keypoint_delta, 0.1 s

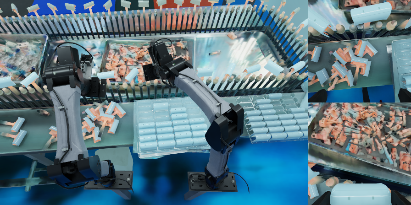R 5 637 570, -21 72 67, 96 1 29, 77. L -239 592 424, 2 89 46, 100 -2 -2, 92. Camera 907, 0 85 53, 100 0 0

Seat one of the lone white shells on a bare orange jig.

R503501499514503505495501496 L500500500
